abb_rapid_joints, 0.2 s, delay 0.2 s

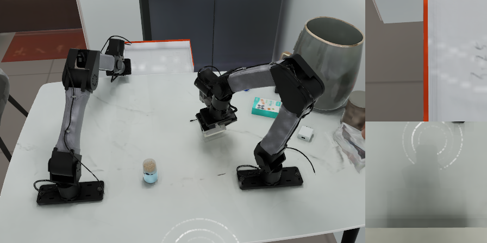R joints 39 76 42 -41 6 19, 207 -160 49, 26 8 -96, 33 -94 1, 78. L joints -14 144 107 -3 -8 -9, 637 179 15, 77 -4 -64, -4 -100 2, 3. Camera -735 3 967, 73 -4 -68, -8 -100 -2
T_ROB_R: MoveAbsJ [38.7,76.1,42.2,-40.5,6.2,18.6], vmax, fine, tool0;
T_ROB_R: g_MoveTo 78.1;
T_ROB_L: MoveAbsJ [-13.8,143.6,107.2,-3.5,-8.3,-9.3], vmax, fine, tool0;
T_ROB_L: g_MoveTo 2.9;

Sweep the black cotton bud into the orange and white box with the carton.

T_ROB_R: MoveAbsJ [46.7,64.5,20.1,-0.6,21.9,20.3], vmax, fine, tool0;
T_ROB_R: g_MoveTo 75.9;
T_ROB_L: g_MoveTo 0.9;
